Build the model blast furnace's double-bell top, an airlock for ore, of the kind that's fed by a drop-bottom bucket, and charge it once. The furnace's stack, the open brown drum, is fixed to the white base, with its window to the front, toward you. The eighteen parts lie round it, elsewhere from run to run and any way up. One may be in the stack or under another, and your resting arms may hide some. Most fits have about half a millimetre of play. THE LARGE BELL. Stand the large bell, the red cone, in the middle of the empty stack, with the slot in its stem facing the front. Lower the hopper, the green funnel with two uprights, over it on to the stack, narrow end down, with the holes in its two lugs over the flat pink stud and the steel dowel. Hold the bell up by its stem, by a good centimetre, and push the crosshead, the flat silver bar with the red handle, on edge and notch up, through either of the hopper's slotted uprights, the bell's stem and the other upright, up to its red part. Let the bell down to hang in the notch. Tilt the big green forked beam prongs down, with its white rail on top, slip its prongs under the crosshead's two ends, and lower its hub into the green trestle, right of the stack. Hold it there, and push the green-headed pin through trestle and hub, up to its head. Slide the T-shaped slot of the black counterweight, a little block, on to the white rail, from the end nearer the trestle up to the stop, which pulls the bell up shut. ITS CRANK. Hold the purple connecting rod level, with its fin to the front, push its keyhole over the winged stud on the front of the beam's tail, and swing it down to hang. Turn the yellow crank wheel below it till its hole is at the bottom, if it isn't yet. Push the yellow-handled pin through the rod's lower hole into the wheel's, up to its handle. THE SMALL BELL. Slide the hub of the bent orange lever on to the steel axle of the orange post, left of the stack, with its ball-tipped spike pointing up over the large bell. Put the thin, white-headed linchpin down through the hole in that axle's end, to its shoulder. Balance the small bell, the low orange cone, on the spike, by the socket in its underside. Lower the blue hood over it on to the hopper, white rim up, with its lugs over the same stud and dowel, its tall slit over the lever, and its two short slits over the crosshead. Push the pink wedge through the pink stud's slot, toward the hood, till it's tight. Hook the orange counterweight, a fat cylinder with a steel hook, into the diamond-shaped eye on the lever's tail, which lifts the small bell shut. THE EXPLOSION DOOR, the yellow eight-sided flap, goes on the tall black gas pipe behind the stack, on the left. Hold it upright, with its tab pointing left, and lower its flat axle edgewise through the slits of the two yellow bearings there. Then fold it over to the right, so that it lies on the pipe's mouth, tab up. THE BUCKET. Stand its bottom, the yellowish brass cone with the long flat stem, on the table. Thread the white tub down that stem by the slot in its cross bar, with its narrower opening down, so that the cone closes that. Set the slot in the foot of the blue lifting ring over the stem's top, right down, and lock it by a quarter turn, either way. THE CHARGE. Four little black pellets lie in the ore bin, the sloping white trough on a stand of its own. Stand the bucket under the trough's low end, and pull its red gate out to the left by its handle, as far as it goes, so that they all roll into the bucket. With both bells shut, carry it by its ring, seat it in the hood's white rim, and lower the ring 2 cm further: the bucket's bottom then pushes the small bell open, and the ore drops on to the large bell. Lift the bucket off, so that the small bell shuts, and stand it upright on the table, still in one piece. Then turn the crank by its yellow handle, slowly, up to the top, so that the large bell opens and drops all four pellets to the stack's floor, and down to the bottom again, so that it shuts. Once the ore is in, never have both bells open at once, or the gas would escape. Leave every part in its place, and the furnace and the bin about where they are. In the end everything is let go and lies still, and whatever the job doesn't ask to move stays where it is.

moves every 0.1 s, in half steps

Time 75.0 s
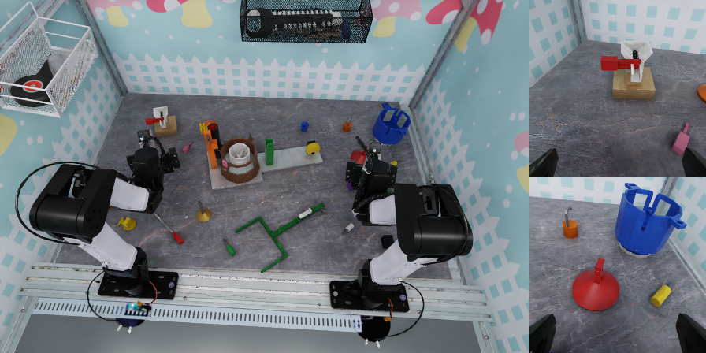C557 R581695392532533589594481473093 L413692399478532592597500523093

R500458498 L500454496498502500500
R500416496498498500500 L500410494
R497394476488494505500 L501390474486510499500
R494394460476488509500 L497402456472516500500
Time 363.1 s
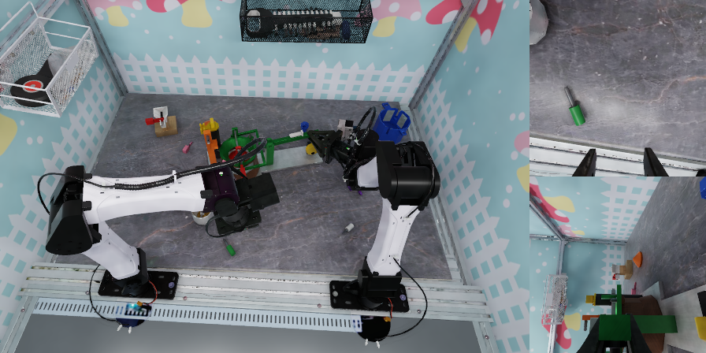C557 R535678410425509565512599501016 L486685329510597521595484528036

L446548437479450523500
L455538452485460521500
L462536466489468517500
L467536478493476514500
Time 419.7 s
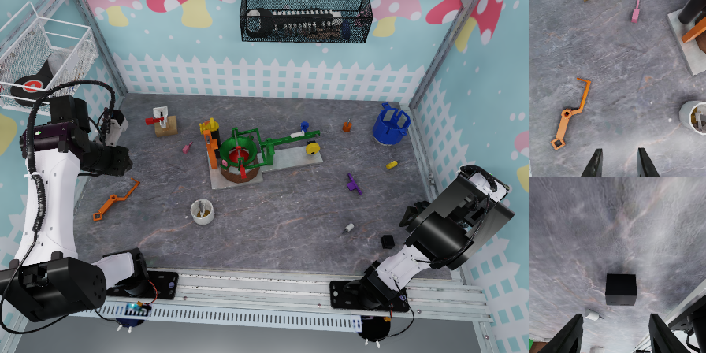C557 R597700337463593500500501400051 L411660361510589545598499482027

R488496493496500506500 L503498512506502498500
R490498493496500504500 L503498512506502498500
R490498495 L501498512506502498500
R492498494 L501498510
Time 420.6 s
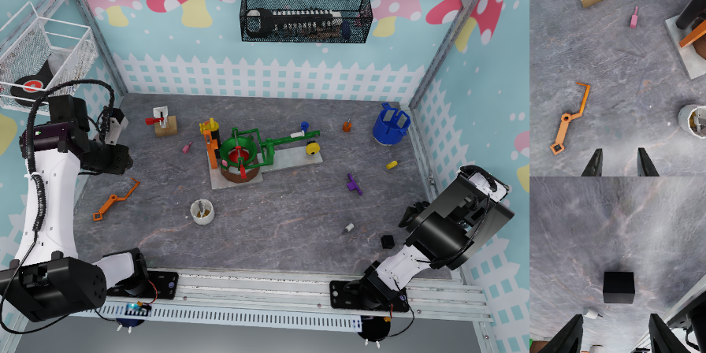C557 R597700336462593500500500400051 L412659362511587547598498481027

R494498496
R496498498
R496500498
hold
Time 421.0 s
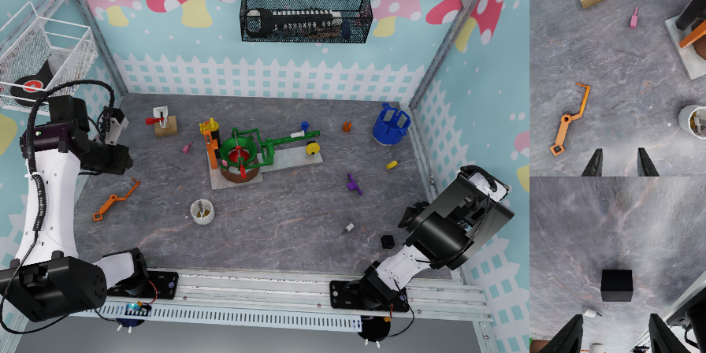C557 R596700336461592499500499400051 L412659362511587548598498481027

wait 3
R490518501
R482532499500502500500
R482538503
R491536511504502496500
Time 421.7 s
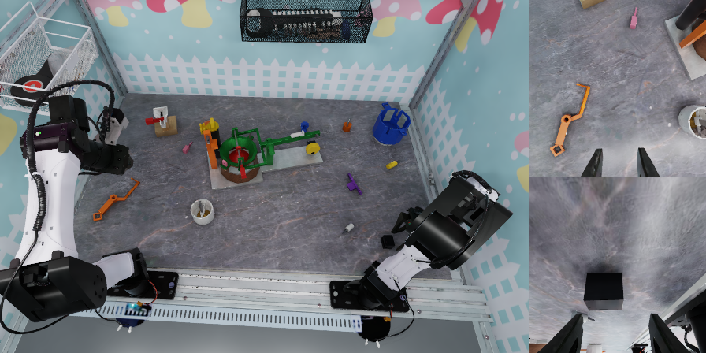C557 R592704333459591496499495400051 L412659362511587548598498481027

R501530516508502494500
R501528516508502494500
R503522516506502496500
R501518516506502496500
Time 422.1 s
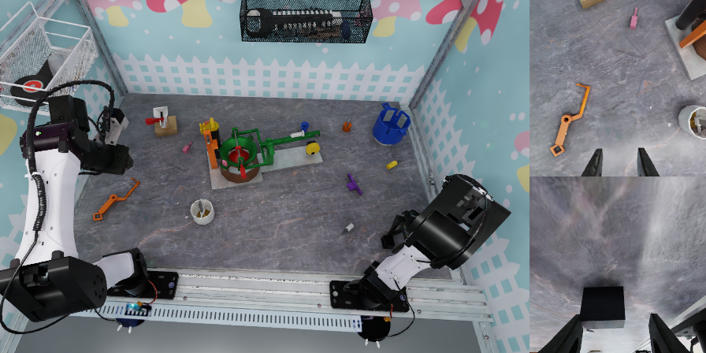C557 R591708333460592496498495400051 L412659362511587548598498481027

R501518516506500498500
R499520514506500498500
R497520514506500498500
R499516514506500498500
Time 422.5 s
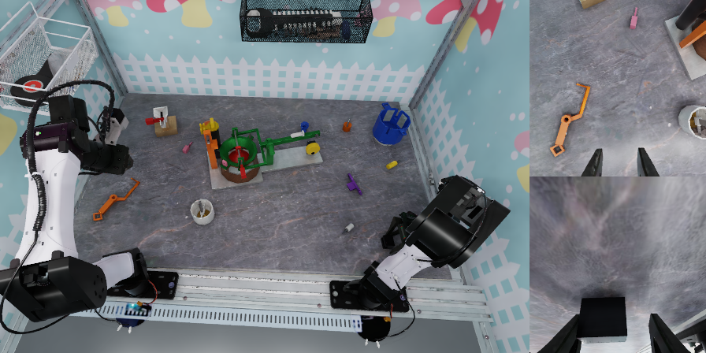C557 R590711333461592496499495400051 L412659362511587548598498481027

R501510516508500498500
R503506516508500498500
R503504514506500500500
R503502512
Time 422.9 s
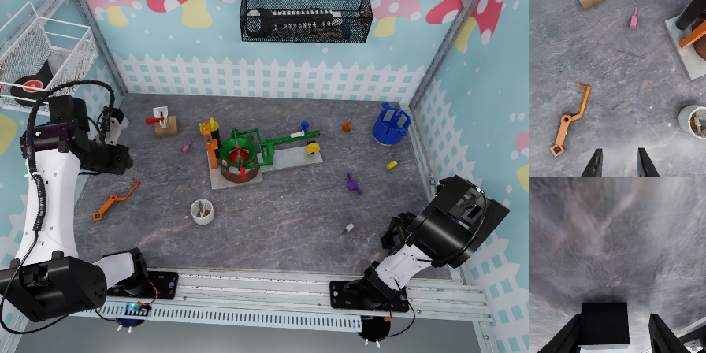C557 R590712334461592497498496400051 L412659362511587548598498481027

R503502512
R503500514506500500500
R503500514506500500500
R503500514506500500500
R503500514506500500500
R503500514506500500500
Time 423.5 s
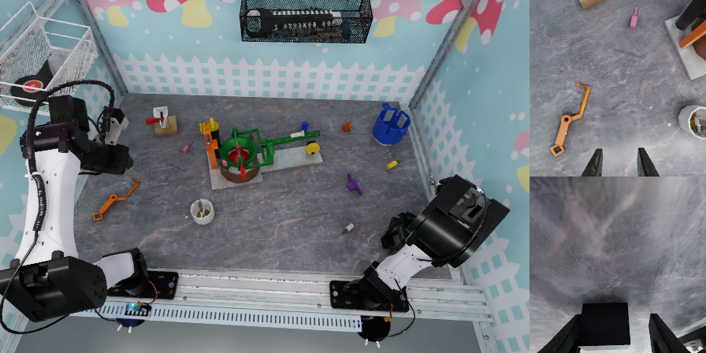C557 R590712334461592497498496400051 L412659362511587548598498481027

R503500512
R503500510
R504500506
R504500504
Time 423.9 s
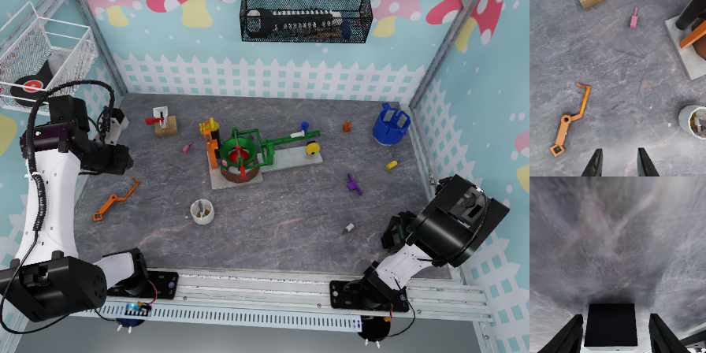C557 R590712335460592499498498400051 L412659362511587548598498481027

R504498502
R502498502
hold
R504498502
hold
R504498502
hold
R504498502
hold
R502498502502500498460
R502498502500500498460
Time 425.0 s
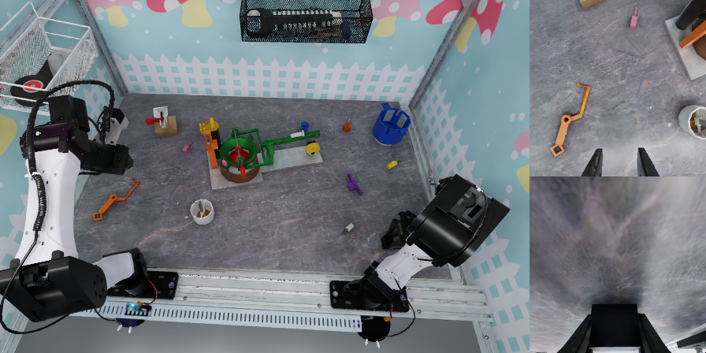C557 R590712335460592499498498400032 L412659362511587548598498481027

R502498502500500498466
R502498500500500498469
R502498500500500498468
R502498500500500498468
R502498500
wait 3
R502476500
